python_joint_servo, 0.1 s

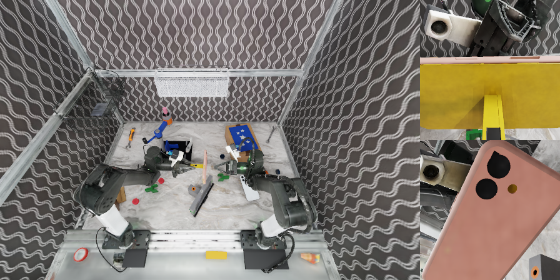R joints 9 90 30 49 -79 52, 272 -97 191, 5 100 -4, 46 -5 -88, 93. L joints -23 100 39 56 70 5, 279 14 189, -4 -100 -4, -100 4 1, 14. Camera -105 -61 883, 62 0 -79, 0 -100 1
right.servo_j([0.148, 1.564, 0.526, 0.852, -1.376, 0.901])
right.gripper.move(0.093)
left.servo_j([-0.408, 1.745, 0.677, 0.985, 1.213, 0.080])
left.gripper.move(0.014)

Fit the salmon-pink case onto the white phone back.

right.servo_j([0.148, 1.554, 0.531, 0.852, -1.378, 1.418])
left.gripper.move(0.000)
